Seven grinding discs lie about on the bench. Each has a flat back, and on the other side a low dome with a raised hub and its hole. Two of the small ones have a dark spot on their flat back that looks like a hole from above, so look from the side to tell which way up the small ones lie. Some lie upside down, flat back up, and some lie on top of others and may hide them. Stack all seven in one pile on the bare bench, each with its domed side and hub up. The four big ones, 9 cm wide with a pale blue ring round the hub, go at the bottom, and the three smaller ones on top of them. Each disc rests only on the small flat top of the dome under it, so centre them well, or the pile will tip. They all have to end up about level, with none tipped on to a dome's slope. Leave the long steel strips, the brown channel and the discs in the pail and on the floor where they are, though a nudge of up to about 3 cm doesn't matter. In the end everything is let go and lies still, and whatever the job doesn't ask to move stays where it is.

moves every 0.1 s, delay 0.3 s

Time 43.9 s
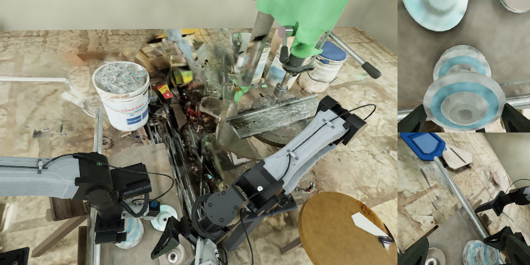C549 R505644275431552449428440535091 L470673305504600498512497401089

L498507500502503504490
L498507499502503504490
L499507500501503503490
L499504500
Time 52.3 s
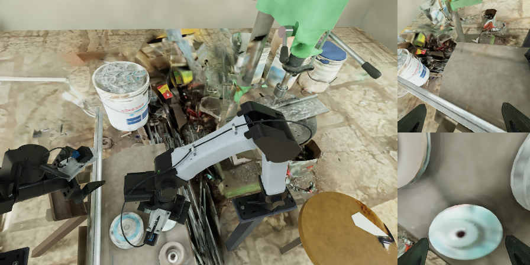C549 R499685318499600499403499525091 L449657339558552562561523424092

R501500495
R501500495
R500500496
R500500497
hold
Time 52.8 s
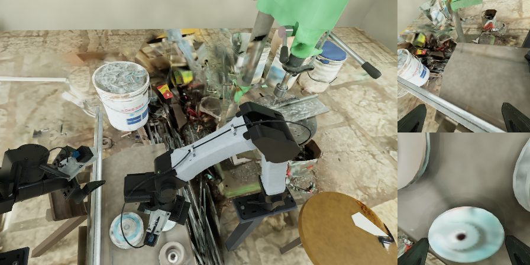C549 R499686318499600499403500525091 L449657339558552563561523424092

hold
hold
hold
R500500500500500500476
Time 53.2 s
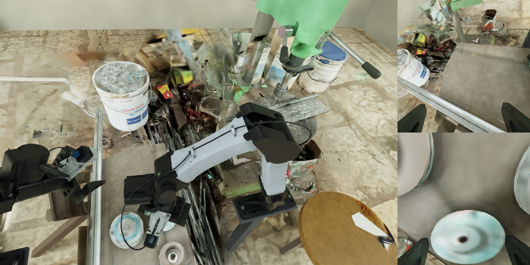C549 R500686317499600499403500525091 L449657339558552563561523424092

R500500500500500500476
R500500500500500500489
R500500500500500500489
R500494500500500500489 L507496493498501496500
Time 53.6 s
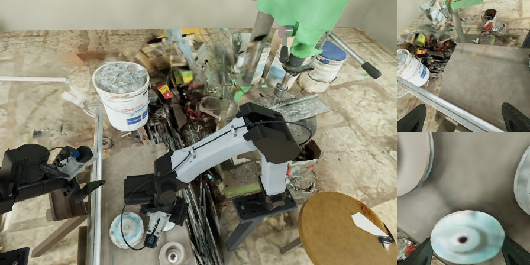C549 R499686317499600499403500525079 L449657339558552563561523424092

R500488500 L513492487495501493500
R498475499498500505490 L522487477489503484500
R494462498496501511490 L529483470484504477500
R488449496491503524490 L533481464478505469500
R487442495486504534490 L535480460473507463500
R488444494482505540490 L534487457469508462500
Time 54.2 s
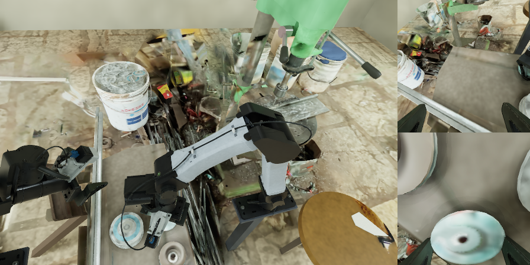C549 R500684317498600499403498525079 L454653334565549558561511422092

R491449494480506540490 L530499453464510465500
R493454496479507539490 L527508454464510470500
R494457496478506539490 L525512458464510475500
R495458496478506539490 L522514462468508481500
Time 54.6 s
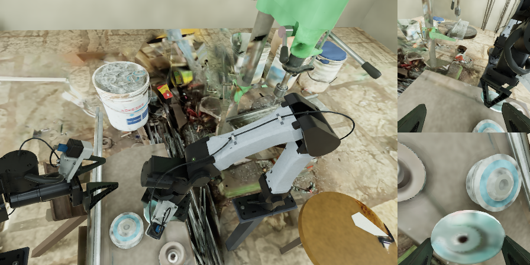C549 R493667314453587484414460532079 L468638324587521545549472418092

R496459496478505537490 L520514467472506485500
R497463497480505532490 L514515475479503492500
R497466498482504528490 L509518484484500498500
R496469499484504523490 L502517492489497501500
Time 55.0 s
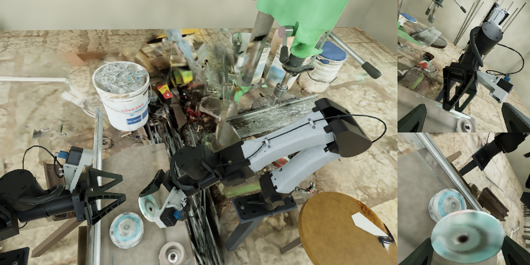C549 R489653312416546472446431548079 L478633311596500529523440423092

R494474499487503519490 L499515497493497502500
R495481498490503511490 L497514501496497502500
R495483499493503507490 L497514501497497503500
R497486502496503504490 L497514500497498503500
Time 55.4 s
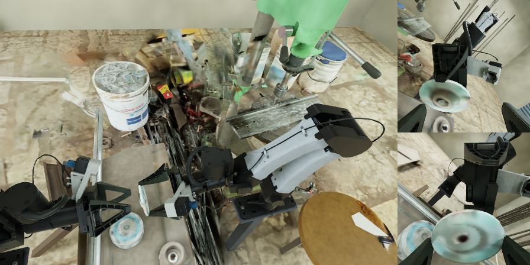C549 R486640311405510469472427562079 L481634307596499527519431430092

R497488503497502503490 L497514500497498503500
R498489503498502502490 L497514499498499503500
R498489502498501503490 L498512498498499503500
R498489502499501503490 L498507499
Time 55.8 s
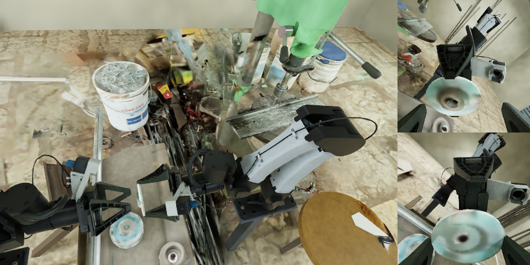C549 R485639310405505470476429566079 L481634307596500529520430431092

R498489502499501503490 L499502500
R498489502499501503490 L499502500
R498490502
R498490502
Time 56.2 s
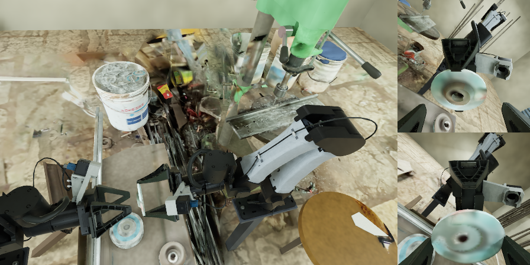C549 R485639310405505470476429567079 L481637307596502529522429433092

R498490501
R499491501
R500493501
R500496501
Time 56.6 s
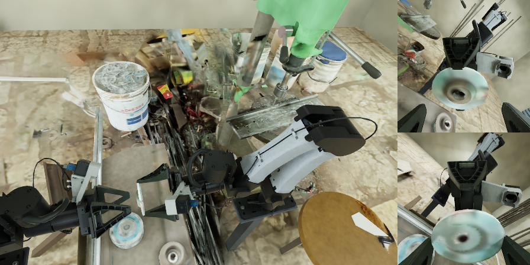C549 R485638310404504471476430567079 L481637307595503530523429433092

hold
hold
hold
hold
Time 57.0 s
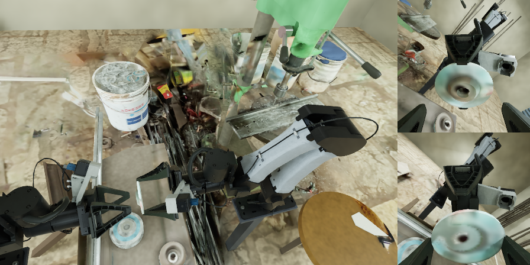C549 R485636310404503471478429567079 L481637307595503530523429433092

L503498503501500496500
L506497507502500493500
L509500508501501495500
L511503508
L512497507
L514490506501501497500
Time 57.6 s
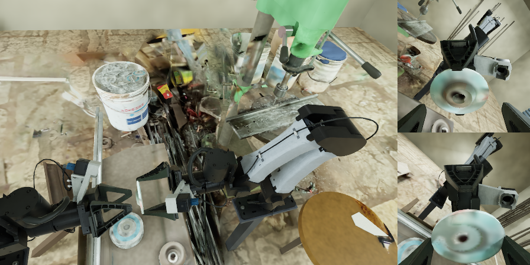C549 R485636310404502471478429567079 L482637308595497530519430432092

L513485505502501496500
L511484504502501496500
L509485503502501496500
L508486503502501496500
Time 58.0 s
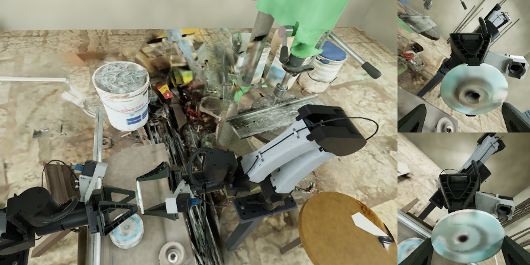C549 R485636310404502471478429567079 L484640309595500530521429433092

L507488503502501497500
L507487503502501497500
L506486502502501496500
L506486502502501496500
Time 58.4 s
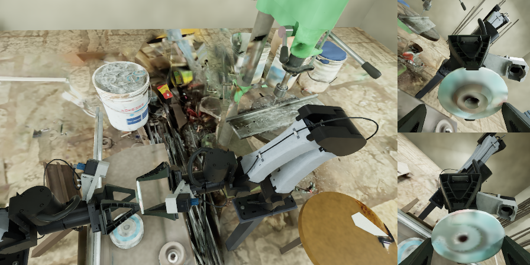C549 R485636310404502471478429567079 L485640310595500530521429433092

L506488503502501497500
R500502500 L504491503
R499504500 L503493503
R499506501 L502495503
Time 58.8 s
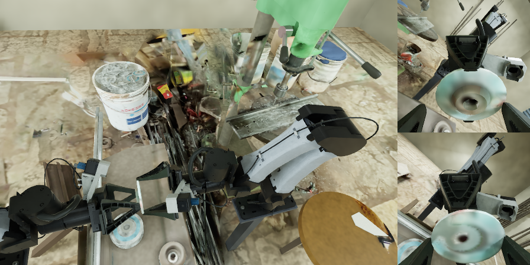C549 R485635310404501470478429567079 L485638309596498528519429432092

R499506501 L502495503
R499506501 L502496503
R498506502 L502496503
R498506502 L502496503
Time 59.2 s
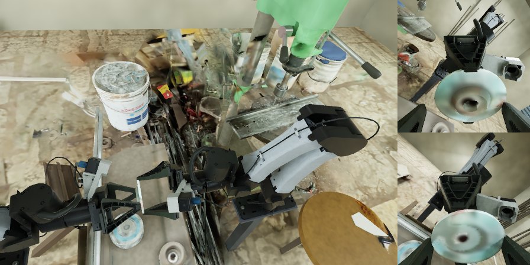C549 R485634310405500470479429567079 L486637309596497527517429432092

R498506502 L501496503
R499506501 L501496503
R499506501 L501496503
R498506502 L501496503
R498506502 L501496503
R498506502 L501492508500497500500
R499506502 L501487513500495501500
R499506501 L501487512500495501500
R499505501 L496490507501496499500
R499504500 L494499501
R500502500 L494502500
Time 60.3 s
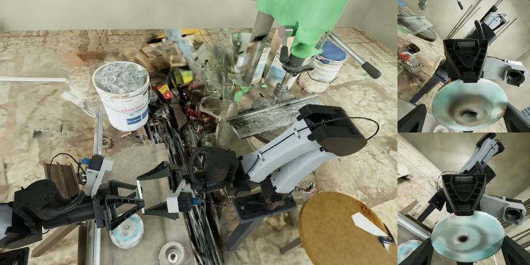C549 R485635310404501471479429567079 L488634312596498529519429432092

L494502500
L494502500
L494503500
L495505499
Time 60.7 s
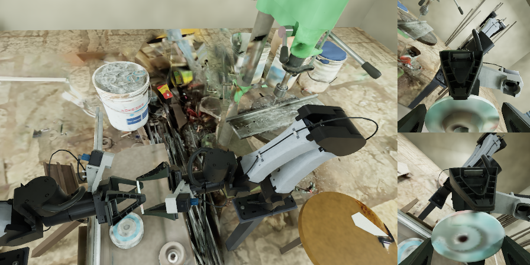C549 R485636310404502471478429567079 L488633312595497530520429432092

L496508499
L497508499
L498507499
L499504499
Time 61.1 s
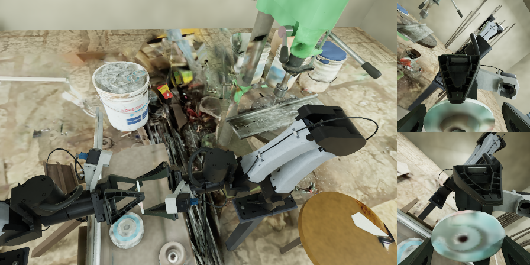C549 R485636310404502471478429567079 L487632313595496531520429432092

L499503499
hold
hold
hold
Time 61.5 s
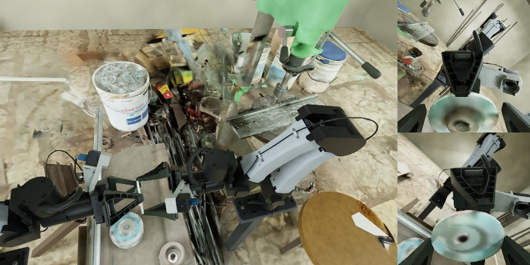C549 R485636310404502471478429567079 L486634312595498531521429432092

hold
L499502497
L499505494
L499504494
L500501496
L502500496
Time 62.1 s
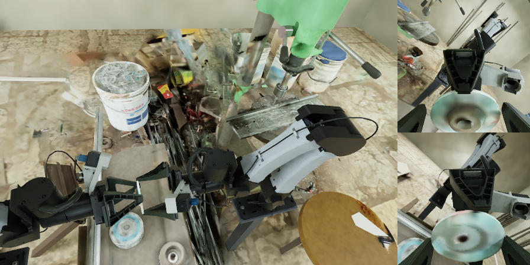C549 R485636310404502471478429567079 L486635312595499532522429433092

L502499496
L502499496
L502499496
L502500497
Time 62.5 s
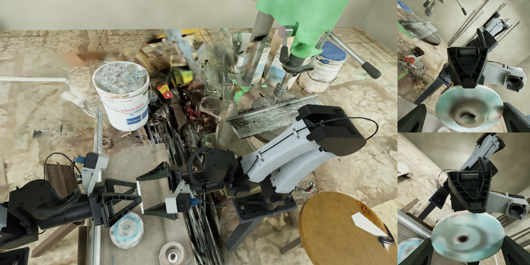C549 R485636310404502471478429567079 L485636312595499533522429433092

L501501499
L501502500
L501502500
L501502500
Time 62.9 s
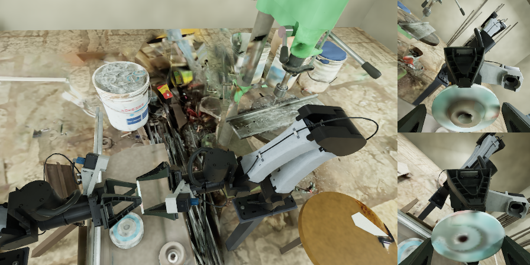C549 R485636310404502471478429567079 L485635312595498532521429432092

L501502500
hold
hold
hold
hold
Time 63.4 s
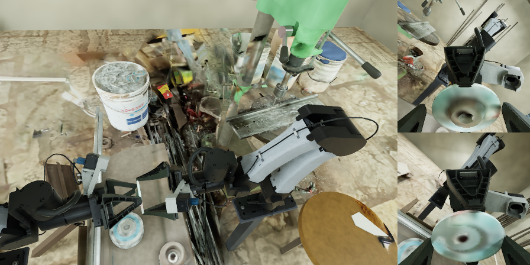C549 R485636310404502471478429567079 L486636312595498532521429432092

L500499500500500500476
L500500500500500500476
L500500500500500500488
L500500501500500500490
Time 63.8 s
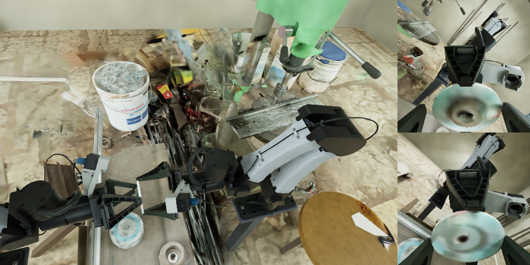C549 R485636310404502471478429567079 L486635311595498532521429432079

R500500500500500500514 L500500501500500500490
R500500500500500500514 L500500501500500500490
R500500500500500500510
hold
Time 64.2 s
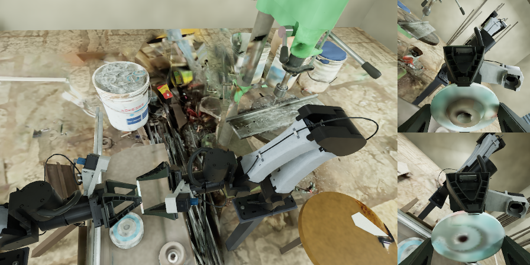C549 R485636310404502471478429567082 L486635311595498532521429432079

R503501500 L497499499
R506501501 L494499498
R513502501501500499500 L488504495501502504490
R520507501501500497500 L481507493502504508490
R529512498504498492500 L481515491505510518490
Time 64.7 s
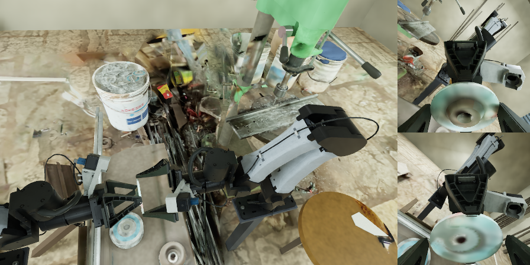C549 R485635310404501471479429568092 L486636311595499532522429433079

R533519493506496486500 L484515492508515524490
R536520487509494481500 L489510490511521528490
R538518482511492480500 L497497490514526527490
R537512479514490478500 L503488492516529526490
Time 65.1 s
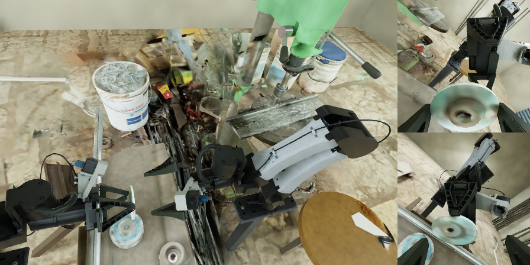C549 R493636311405510470472430566092 L478649310593526527537435434079

R534502478515489478500 L505489494516530526490
R534503477516488475500 L506496497516530528490
R535508477517488472500 L505503500516529530490
R533513478517489473500 L505506502516528530490
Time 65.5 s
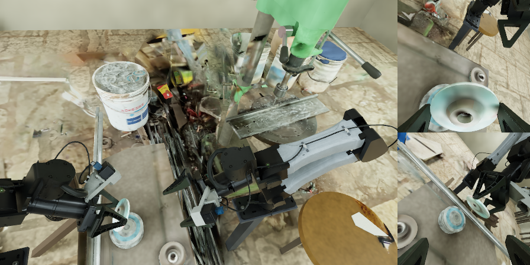C549 R508644305419545464442436551092 L473656306576564506543456421079

R530520479516490475500 L505508504517527531490
R526525483513492479500 L504511506516525529490
R523526486510495482500 L503513508515523528490
R517522490506497488500 L502513509513519524490
